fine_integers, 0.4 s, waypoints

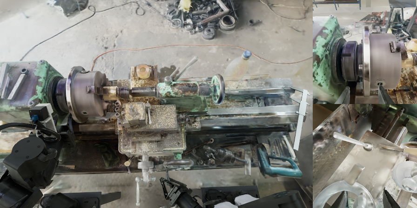R 84 -56 966, 69 61 -38, -1 53 85, 45. L 268 256 1227, 93 1 -38, 0 -100 -1, 35. Camera 70 -24 1766, 39 -1 -92, -4 -100 -1
8367,-5609,96616,4630,21233,11758,4527,26802,25577,122679,-25989,55,-17431,3512

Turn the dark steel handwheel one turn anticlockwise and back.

8775,-6205,96949,4884,20941,11852,6164,26849,25523,122732,-26032,80,-17454,3550
